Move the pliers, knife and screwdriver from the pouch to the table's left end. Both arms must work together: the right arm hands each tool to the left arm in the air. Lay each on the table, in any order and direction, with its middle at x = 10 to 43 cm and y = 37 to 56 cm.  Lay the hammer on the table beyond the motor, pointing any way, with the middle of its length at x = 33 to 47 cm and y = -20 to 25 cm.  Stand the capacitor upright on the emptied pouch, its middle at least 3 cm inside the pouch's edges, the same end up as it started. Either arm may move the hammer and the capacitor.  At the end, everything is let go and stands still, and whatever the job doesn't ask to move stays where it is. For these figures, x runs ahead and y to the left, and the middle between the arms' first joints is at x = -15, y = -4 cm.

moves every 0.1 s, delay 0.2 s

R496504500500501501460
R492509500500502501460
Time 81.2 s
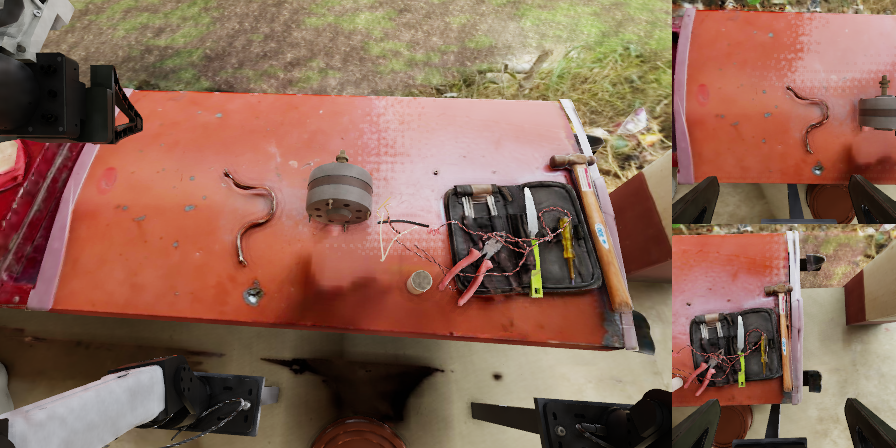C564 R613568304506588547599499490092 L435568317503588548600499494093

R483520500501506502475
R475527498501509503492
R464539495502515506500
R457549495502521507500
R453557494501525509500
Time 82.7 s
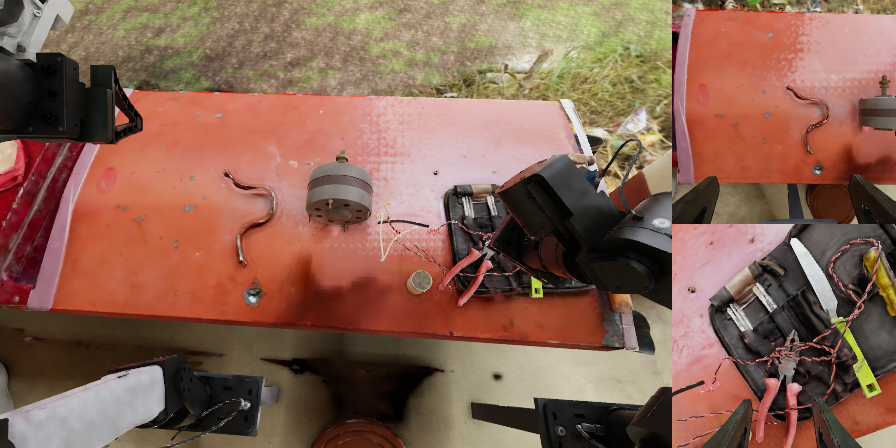C564 R564623303509589544581520444046 L435568317503588548600499494093

R502505500503506499500
R503503500502504498500
R504502500501502497500
R504502500501502497500
R503502500
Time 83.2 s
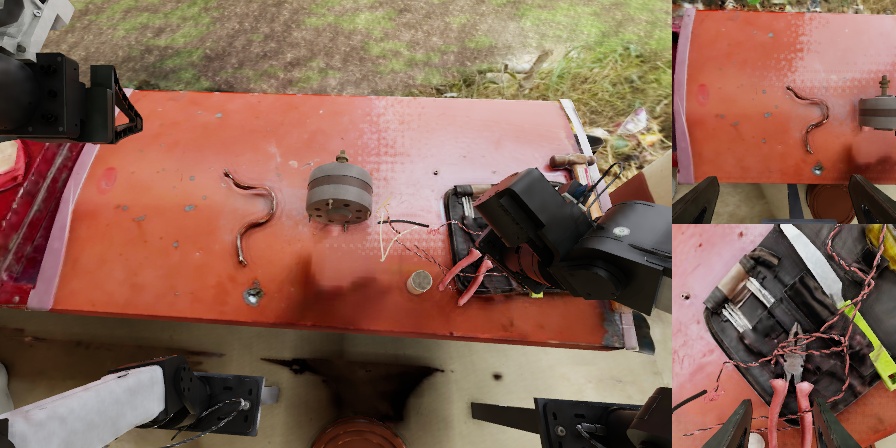C564 R562626303510589545574524437046 L435568317503588548600499494093

R503501500
R502501500
R502501500
hold
hold
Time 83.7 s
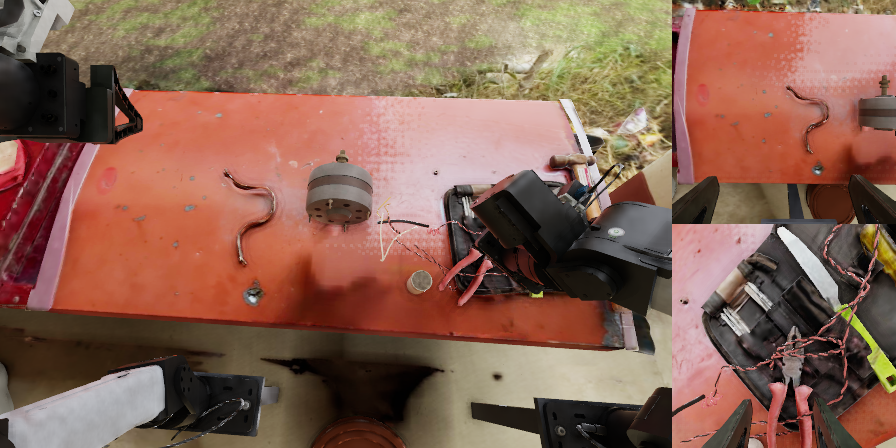C564 R562626303513588546573523436046 L435568317503588548600499494093

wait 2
R502513503496501498500
R505525508493503496500
R506533512492505494500
R506531515492506495500
R503521516495505498500
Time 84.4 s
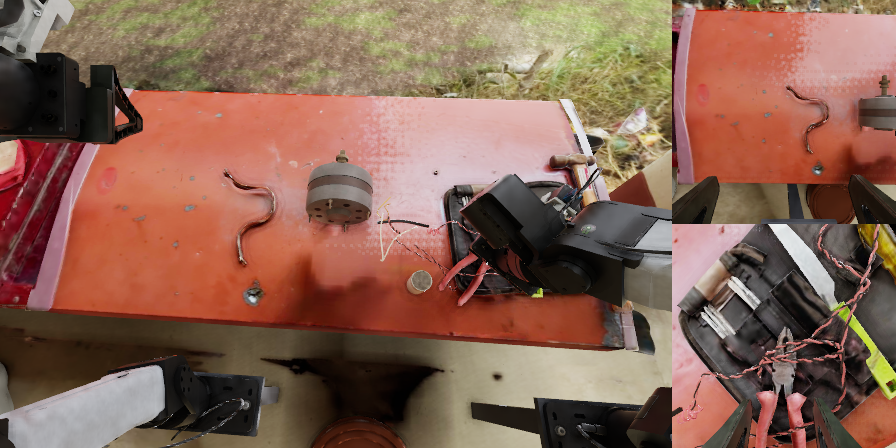C564 R564633303518590540573515434046 L435568317503588548600499494093

R499511519499504500500
R496501517501502502500
R494496515502501503500
R495496511502501503500
R495496510502501503500
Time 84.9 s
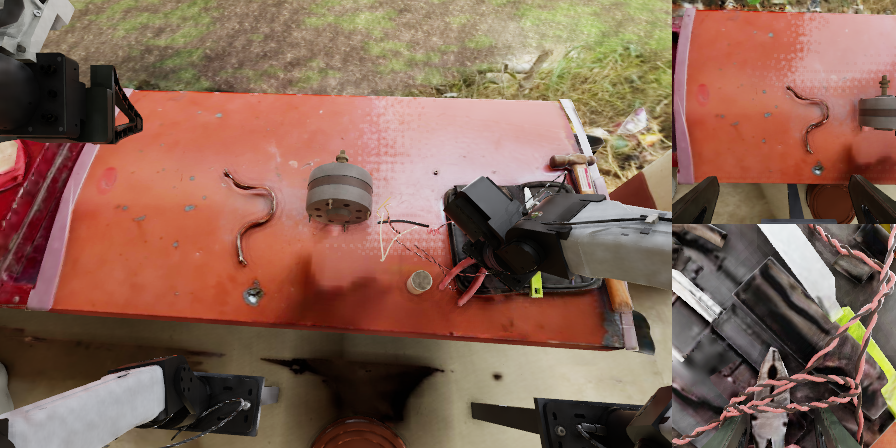C564 R567642305527591531571504429045 L435568317503588548600499494093

R495496510502501503500
R495496510502501503500
R496496508501501503500
R496497505
R496498503
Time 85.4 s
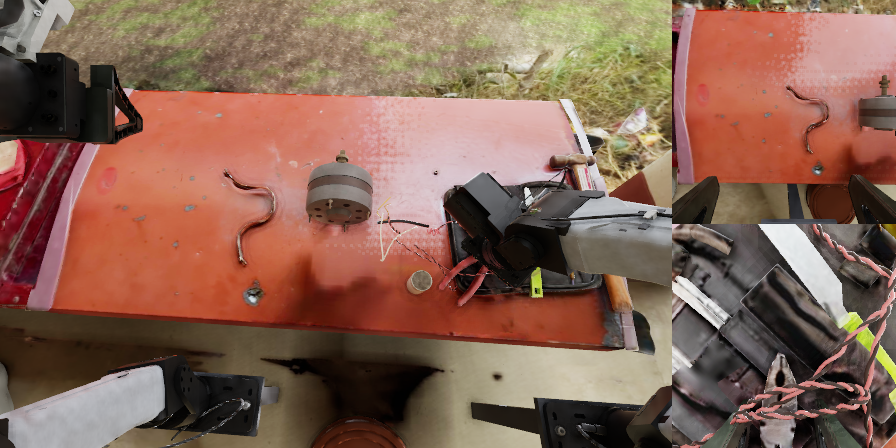C564 R566642307526591532570505429045 L435568317503588548600499494093

R497499501
hold
hold
hold
hold
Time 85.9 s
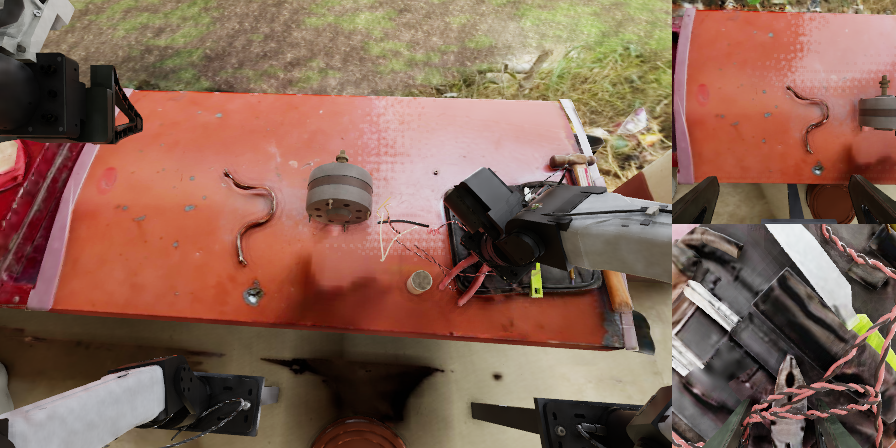C564 R565641308525591532570507429045 L435568317503588548600499494093

hold
R501500500500499499460 L502501503501499498483
R501500500500499500460 L505502506502499497483
R501500500501500500479 L507503510504498495492
R501500500501500499480 L509502511505497493500
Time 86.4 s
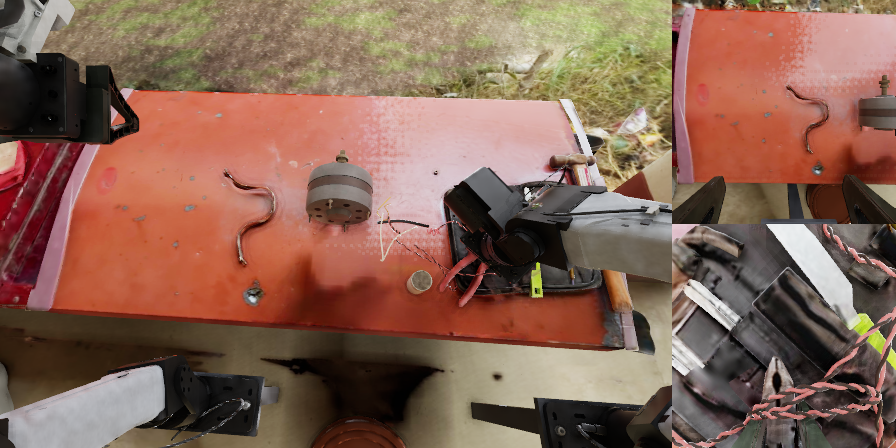C564 R565641308524592532570507429021 L434568317503588548600499495080

R501500500501500499480 L518503516507496487500
R501500500501500499480 L527503521510496482500
R499489502504500502490 L538505525512495475500
R498478504507500504490 L545506526512495470500
R493456510515500511490 L550507523510496466500
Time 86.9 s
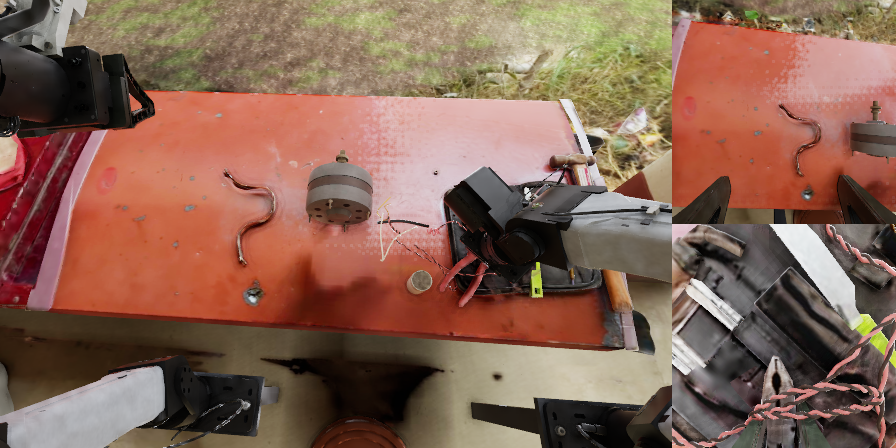C564 R565641308524592532570507429021 L439572328510580558599487500076

R487437515521500517490 L553508520508497464500
R473441525521500525490 L555507514505500462500
R460455533517498531490 L556506510503502461500
R448471539511495535490 L556506505500505461500
R440475542508492538490 L557506500498507461500
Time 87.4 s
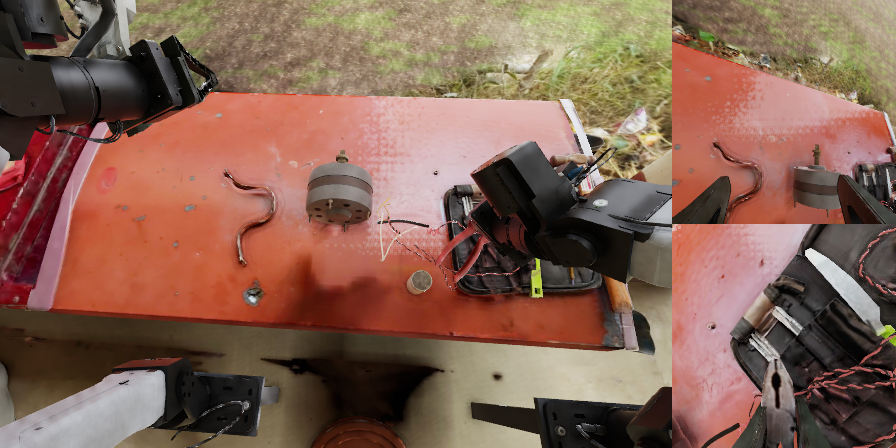C564 R559625316506585553566536434021 L455577340533562571588453499076

R437472543508489539490 L557506494495510461500
R437470540507485540490 L557508490493512462500
R440462536509482539490 L556510485489515464500
R442455533510479538490 L555515482486517466500
R448450526512476535490 L552517477483520468500
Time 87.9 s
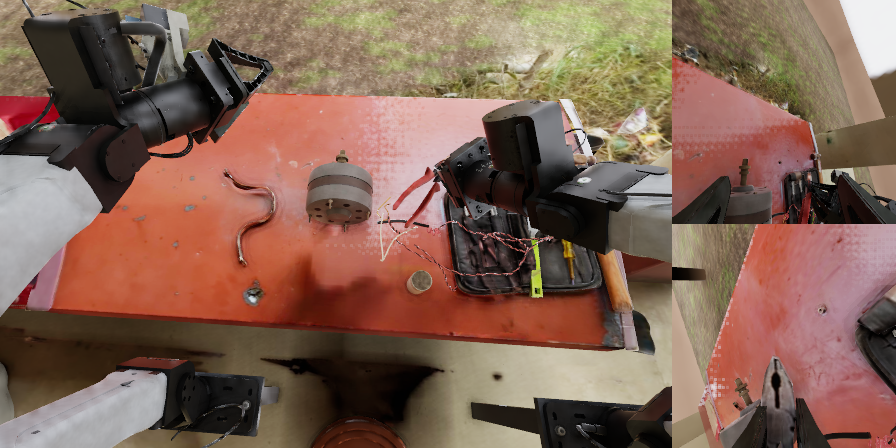C564 R539616335465567566545574449021 L475580344562534571558419488076

R452447521513473534490 L550518473482522470500
R460446512515470530490 L549517467480525473500
R466447505516468527490 L548518463478527476500
R474455495515470521490 L549516467479525482500
R479462490513472516490 L549515473481522486500
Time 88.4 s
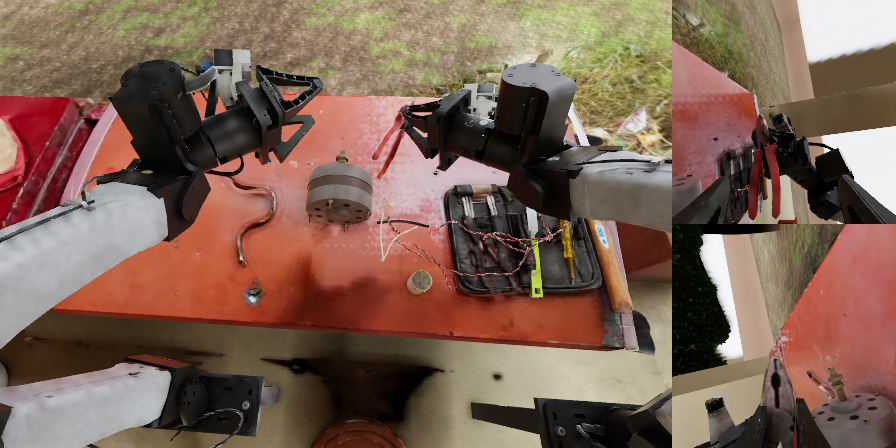C564 R523600350428527563517596478021 L494584338586510551519403486076

R485472487509477511490 L545510484486515491500
R489477488506482508490 L539507493489510495500
R492482490503487505490 L533499501494505497500
R493484493502491504490 L529489507500502497500
R495484495502494503490 L519486508502500497500
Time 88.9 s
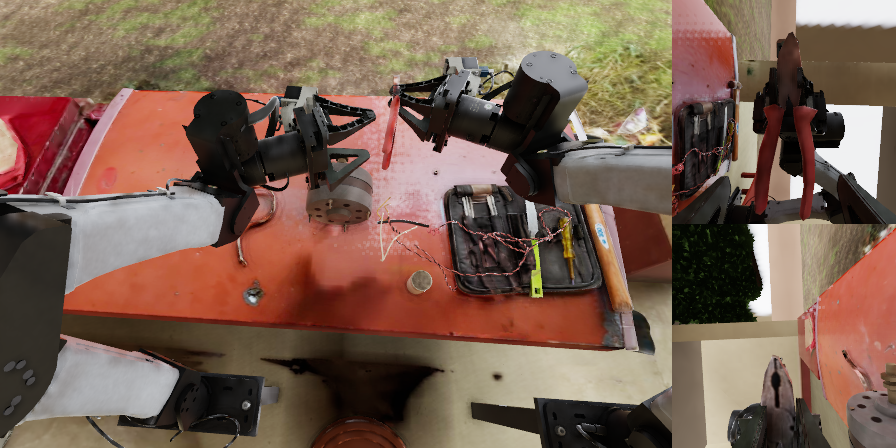C564 R518592350412506546504600496021 L512592330596505529504400504076

R496485497502495503490 L511488507503499498500
R496485498502496503490 L506489505503499498500
R496485498502496503490 L505489504503500498500
R497488498502497502490 L505489503503500498500
R498493498 L505489503503501498500
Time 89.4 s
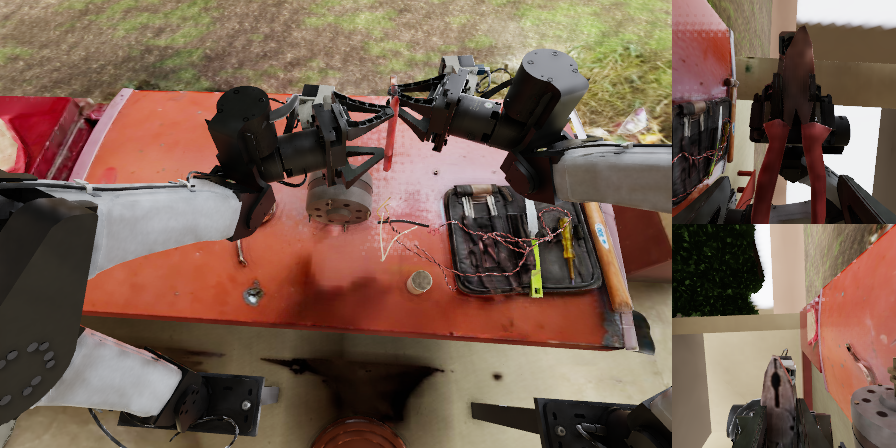C564 R517590349410504543503600496021 L517591331596504529503400505076

R500496499 L504491502
R500497500 L503495501
R500497500 L502499500
R501498501
R501498501
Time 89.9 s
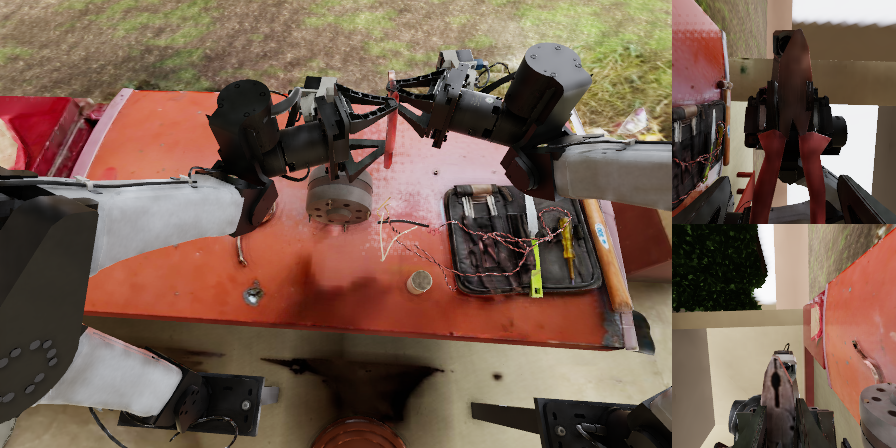C564 R517588348408502540501600497021 L518589332596502528501400503076

hold
hold
L500499500500500500460
L500500500500500500460
L500500500500500500460
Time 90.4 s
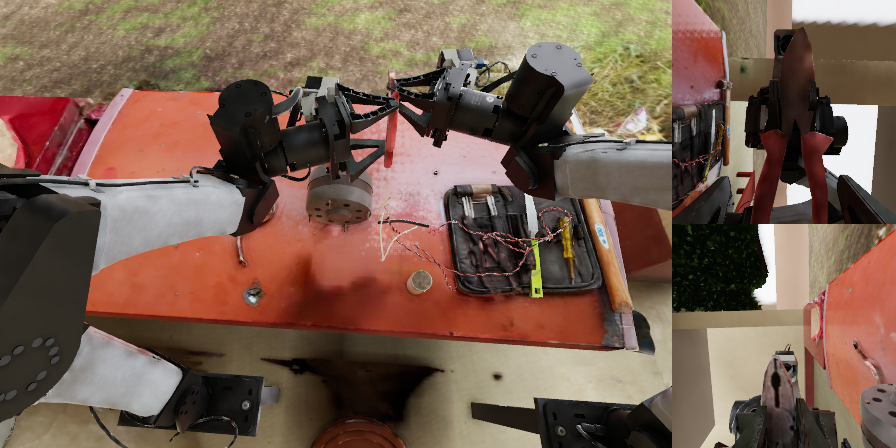C564 R517588349409502540501600497021 L519589332596502528501400503065

L500499500500500500463
L499499500500500500464
L499499500500500500464
hold
hold
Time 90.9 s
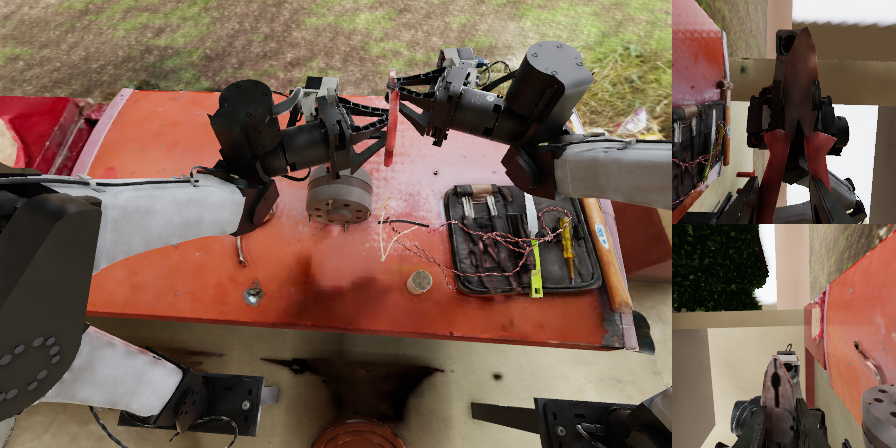C564 R517588349409502540501600497021 L519589333596502528501400503037

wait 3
R500500499500500500518
R500500499500500500518
R500500499500500500515
L500497500
L500497500
L500498500
L500497500
L500498500
R511501494 L500498499
R521501489 L500498500
R539507482500506494500 L486498497
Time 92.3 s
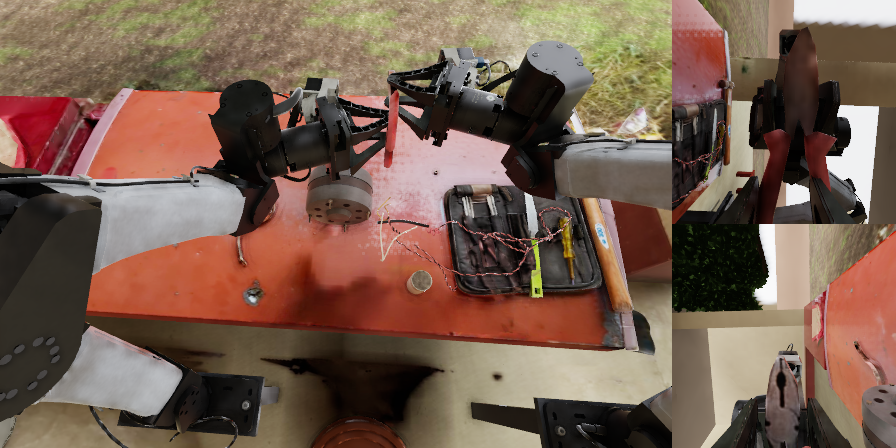C564 R517587349409502540501600498038 L519590333596503528502400504037

R550513478501511489500 L473499495501498500490
R549519477504516480500 L454504509505492506490
R544526479507520473500 L441508524509486511490
R543537479508521466500 L435512539514481518490
R547543479509521462500 L435514546518480523490
